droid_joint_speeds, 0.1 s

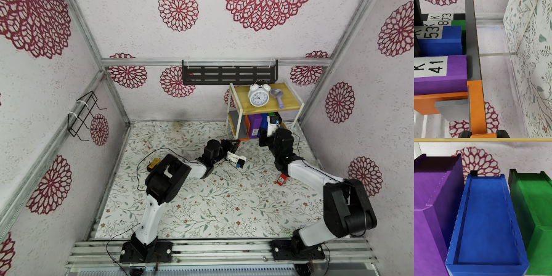R joints 12 88 50 24 5 2, 469 -220 232, 97 11 -24, 11 -99 0, 30. L joints -38 125 71 47 14 91, 445 -97 156, 61 -79 -11, -6 9 -99, 18. Camera -122 64 880, 64 -1 -77, -2 -100 0

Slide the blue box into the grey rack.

[0.00, 0.00, 0.01, 0.00, -0.01, 0.00, 0.80, 0.00, 0.00, 0.00, 0.00, 0.00, 0.00, 0.97]
